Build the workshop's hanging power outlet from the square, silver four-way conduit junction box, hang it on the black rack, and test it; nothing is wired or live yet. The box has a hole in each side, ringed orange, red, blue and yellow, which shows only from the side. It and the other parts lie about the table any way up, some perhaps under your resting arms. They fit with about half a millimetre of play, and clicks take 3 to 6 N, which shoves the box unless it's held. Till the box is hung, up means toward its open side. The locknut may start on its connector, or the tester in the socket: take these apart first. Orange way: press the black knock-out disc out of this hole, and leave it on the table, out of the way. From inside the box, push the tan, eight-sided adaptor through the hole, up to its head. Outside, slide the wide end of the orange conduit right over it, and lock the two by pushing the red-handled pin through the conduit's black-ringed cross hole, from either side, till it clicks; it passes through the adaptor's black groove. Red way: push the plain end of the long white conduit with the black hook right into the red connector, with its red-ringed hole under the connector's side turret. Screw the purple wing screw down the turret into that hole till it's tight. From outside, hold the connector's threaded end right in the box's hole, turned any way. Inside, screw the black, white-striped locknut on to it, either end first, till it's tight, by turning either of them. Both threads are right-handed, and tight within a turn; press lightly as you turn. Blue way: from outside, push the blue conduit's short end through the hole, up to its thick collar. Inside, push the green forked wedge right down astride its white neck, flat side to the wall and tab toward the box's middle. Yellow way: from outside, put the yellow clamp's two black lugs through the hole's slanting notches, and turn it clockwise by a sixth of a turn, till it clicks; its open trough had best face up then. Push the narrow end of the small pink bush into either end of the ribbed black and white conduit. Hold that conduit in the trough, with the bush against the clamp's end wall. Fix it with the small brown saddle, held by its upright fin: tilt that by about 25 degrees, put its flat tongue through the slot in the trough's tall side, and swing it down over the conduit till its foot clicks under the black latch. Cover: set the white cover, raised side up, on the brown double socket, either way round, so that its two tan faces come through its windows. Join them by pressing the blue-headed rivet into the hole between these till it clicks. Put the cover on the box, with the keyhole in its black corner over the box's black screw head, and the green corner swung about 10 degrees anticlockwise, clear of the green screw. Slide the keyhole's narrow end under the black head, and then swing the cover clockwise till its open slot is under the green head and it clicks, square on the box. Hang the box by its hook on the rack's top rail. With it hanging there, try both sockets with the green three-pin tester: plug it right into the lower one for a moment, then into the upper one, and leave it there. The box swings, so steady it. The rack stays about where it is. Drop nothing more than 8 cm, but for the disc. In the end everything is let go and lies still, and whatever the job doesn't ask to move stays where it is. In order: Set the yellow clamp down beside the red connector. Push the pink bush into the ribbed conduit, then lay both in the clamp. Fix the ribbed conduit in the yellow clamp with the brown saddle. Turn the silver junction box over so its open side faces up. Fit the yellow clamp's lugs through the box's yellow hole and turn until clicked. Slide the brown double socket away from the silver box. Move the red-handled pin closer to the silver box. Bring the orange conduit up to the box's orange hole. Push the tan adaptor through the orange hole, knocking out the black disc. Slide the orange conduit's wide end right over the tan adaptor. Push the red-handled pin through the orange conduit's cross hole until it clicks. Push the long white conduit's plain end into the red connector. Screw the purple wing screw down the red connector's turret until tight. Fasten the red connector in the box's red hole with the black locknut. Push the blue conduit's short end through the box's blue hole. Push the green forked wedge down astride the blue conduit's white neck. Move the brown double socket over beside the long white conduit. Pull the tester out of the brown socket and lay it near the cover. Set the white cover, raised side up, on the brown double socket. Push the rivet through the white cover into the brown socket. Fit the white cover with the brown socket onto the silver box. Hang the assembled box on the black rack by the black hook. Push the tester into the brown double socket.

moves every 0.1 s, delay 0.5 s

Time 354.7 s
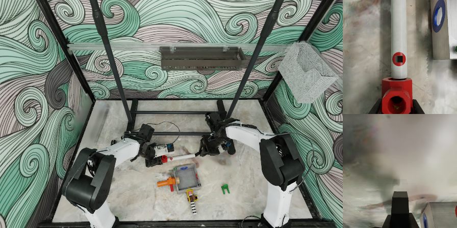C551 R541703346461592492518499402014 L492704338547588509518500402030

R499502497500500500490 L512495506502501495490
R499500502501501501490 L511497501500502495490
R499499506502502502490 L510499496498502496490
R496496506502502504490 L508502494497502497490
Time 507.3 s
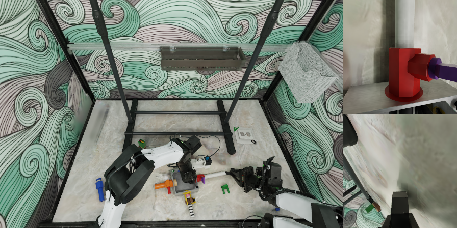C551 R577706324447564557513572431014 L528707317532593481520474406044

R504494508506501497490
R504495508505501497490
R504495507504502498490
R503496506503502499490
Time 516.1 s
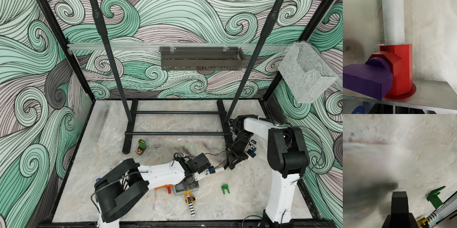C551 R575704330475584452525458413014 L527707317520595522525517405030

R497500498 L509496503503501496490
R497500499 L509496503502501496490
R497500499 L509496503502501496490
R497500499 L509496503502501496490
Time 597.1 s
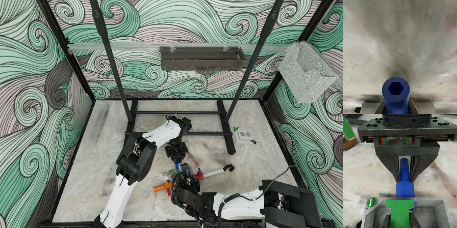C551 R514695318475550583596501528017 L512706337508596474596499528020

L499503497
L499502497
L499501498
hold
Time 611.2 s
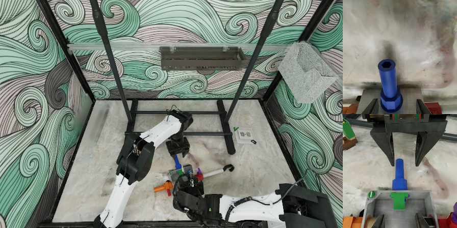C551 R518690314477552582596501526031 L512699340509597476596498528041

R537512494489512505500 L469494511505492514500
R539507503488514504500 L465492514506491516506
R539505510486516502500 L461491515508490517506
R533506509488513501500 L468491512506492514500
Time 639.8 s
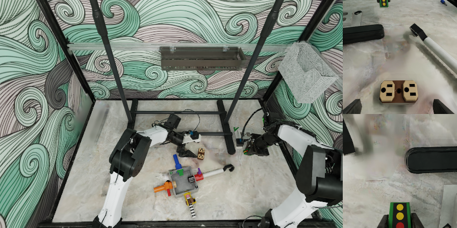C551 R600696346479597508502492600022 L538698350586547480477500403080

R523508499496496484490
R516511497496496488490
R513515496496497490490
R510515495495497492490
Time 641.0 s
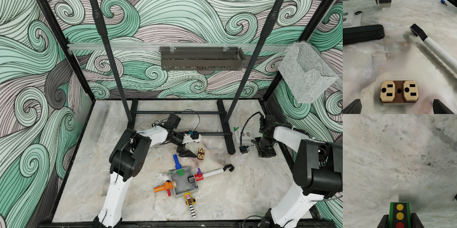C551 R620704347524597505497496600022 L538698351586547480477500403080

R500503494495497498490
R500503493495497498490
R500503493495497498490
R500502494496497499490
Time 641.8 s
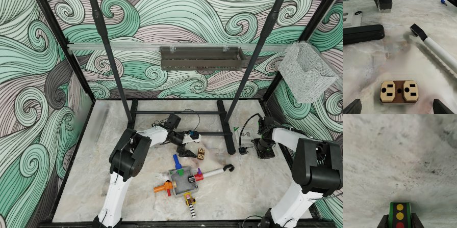C551 R621708347525597505496496600022 L538698351586547480477500403080

hold
hold
hold
hold
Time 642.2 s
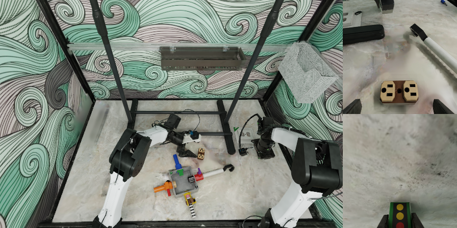C551 R621708346526597503494498600022 L538698351586547480477500403080

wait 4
R500500499500500500524
R500501499500500500524
R500500499500500500520
R500498502
R500497503
R500497503
R500497502
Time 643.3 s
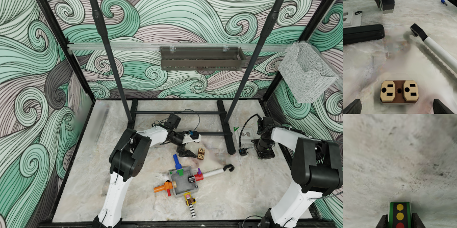C551 R621708346526597502494500600034 L538698351586547480477500403080

R500497502
R500497503
R501496504
R499489503
R497482502
R493470501
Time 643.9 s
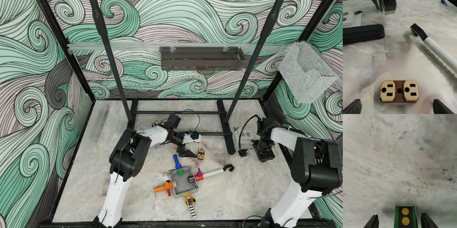C551 R621709345526597500494501600044 L538698351586547480477500403080

R490461502
R490464506502505501500
R492473507501509501500
R493486508501516503507
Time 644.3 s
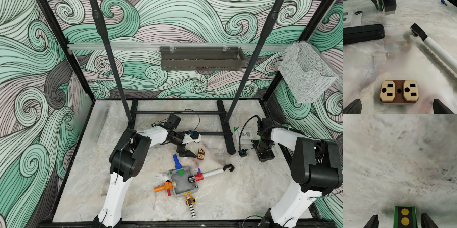C551 R621708345526597501494501600044 L538698351586547480477500403080

R493495508500520503507
R493502511500523504509
R493506512500525505505
R492506513500526505510
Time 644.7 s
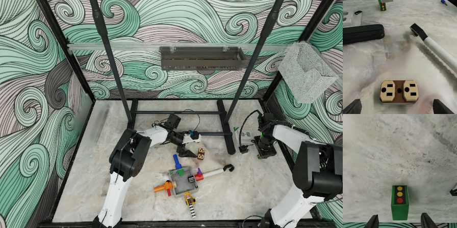C551 R619699346526597503495498600044 L538698351586548480477500403080

R492505515501527506508
R491505516501528506509
R491505514501528506505
R491506514501528506508
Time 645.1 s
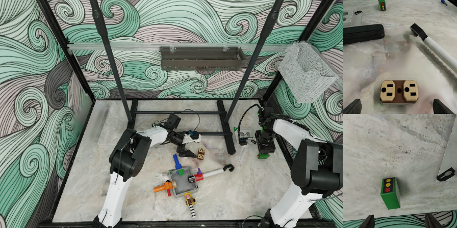C551 R618695350525597502512495599054 L538698351586548480477500403080

R492506514501528506506
R492506514501528506508
R493506514501529506505
R493506514501529506507
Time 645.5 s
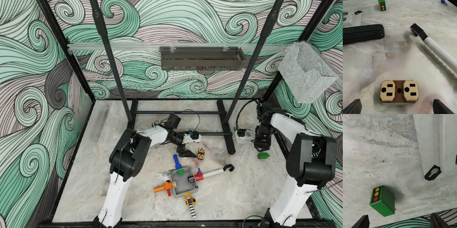C551 R617696356521598499537493593065 L538698351586548480477500403080

R494506515501529506505
R494507515501529506509
R494507515501529506507
R493507514500527505500
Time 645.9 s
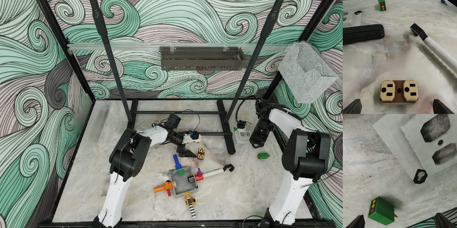C551 R616696360518598498557492582074 L538698351586548480477500403080

R494507513500526505500
R494508514501527505500
R494508514501527506500
R494508516501528506500
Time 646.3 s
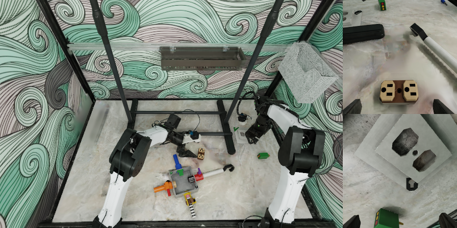C551 R614696366512599498578492562085 L538698351586548480477500403080

R494507516501527506500
R495508511500521505500
R496508508499519504500
R497508508499517504500
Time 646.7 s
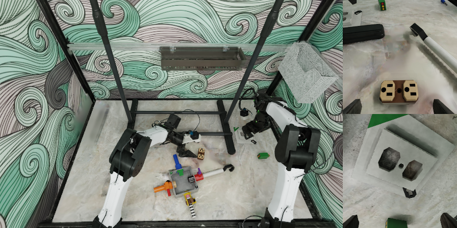C551 R613696371509600498591493541086 L538698351586548480477500403080

R497508510500517504500
R497508508500515504500
R497508508500514504500
R498508509500515503500
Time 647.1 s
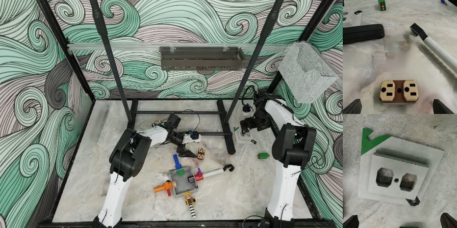C551 R611696376505600499598496520086 L538698351586548480477500403080

R498508508500511503500
R499509505499508502500
R499509503499505502500
R500508503499503502500
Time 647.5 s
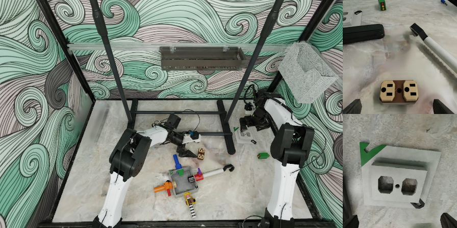C551 R611696378502600500600498506086 L538698351586548480477500403080

R500508503499502502500
R500508503
R500508502
R500505501
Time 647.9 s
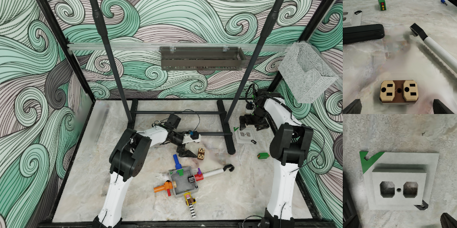C551 R610696379501600501600499498086 L538698351586548480477500403080

hold
R500498501
hold
hold
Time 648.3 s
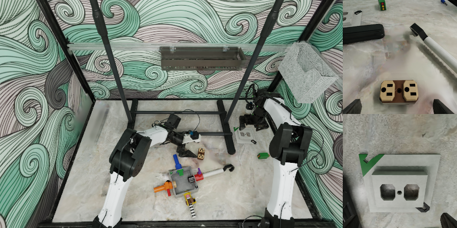C551 R610698380500600500600500496086 L538698351586548480477500403080

hold
R499508500
R499515500
R498517500
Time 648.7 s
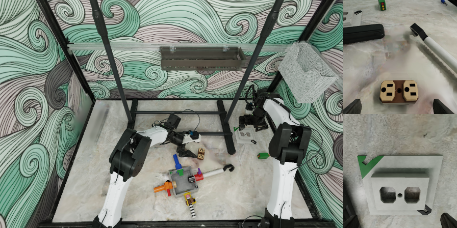C551 R610699380499600500600501495086 L538698351586548480477500403080

R498519499
R498518501
R498518501501499499500
R498516501
R498515500
R499514501
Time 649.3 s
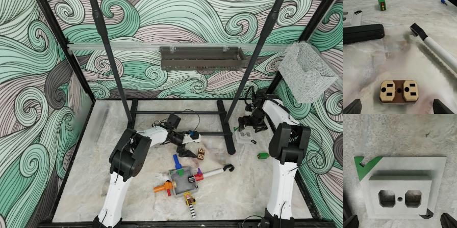C551 R610701380499600500600501495086 L538698351586548480477500403080

R499514500
R499514500
R499512499
R498510499
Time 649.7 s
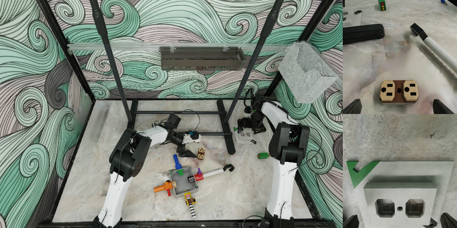C551 R610705380499600500600501495086 L538698351586548480477500403080

R498508498
R498508498
R498508497
R498508497
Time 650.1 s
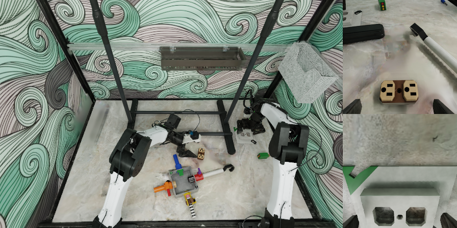C551 R610707380499600501600501495086 L538698351586548480477500403080

R498507497499500499460
R499504499500500499460
R499502500500500500460
R498502500500500500460
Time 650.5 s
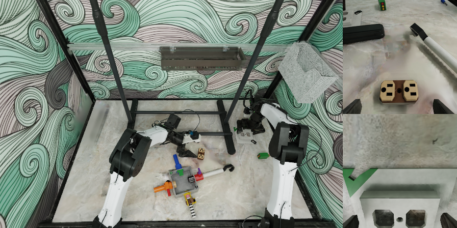C551 R610708381499600502600501495086 L538698351586548480477500403080

R498502500500500500460
R498502500
R498502500
R498502500
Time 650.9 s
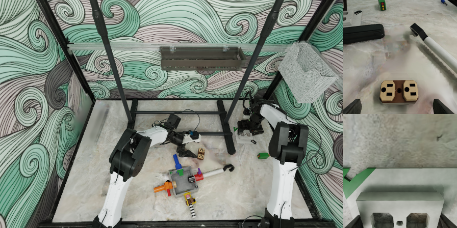C551 R610709380499600501600501495075 L538698351586548480477500403080

R498502500
R498502500
R498502500
R498502500
R498502500
R498502500
R498502500
R498492500 L490494493496499503500
R498483500 L480488485492497506500
R498478500 L470483478488496508488
R499472500 L464473477488495509488
R500470501 L466467480490495508493
R504469496501497499490 L465471477489495508493
R507468490501495499490 L463478472487495509493
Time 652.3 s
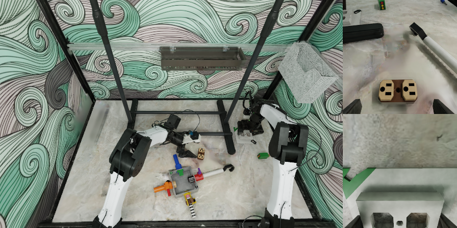C551 R610709380499600501600501495075 L537699349585548479477498403080

R508467488502493499490 L464484471487495510500
R511458482503489498490 L463486471486495510489
R512449479505486497490 L462486471486496510490
R513447479506486497490 L464487473487496509495
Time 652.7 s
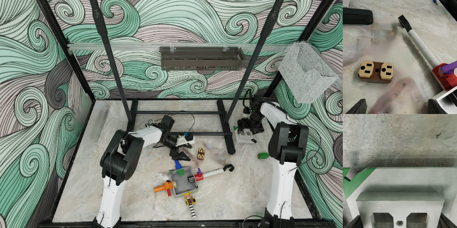C551 R609706380499600500600501495075 L527696343582553477483483403067

R514446476506484497490 L462489471487496509493
R513449472505482497490 L462491468487496510493
R512454471503482496490 L464492469487497509500
R511456469503481496490 L464494470487497510500
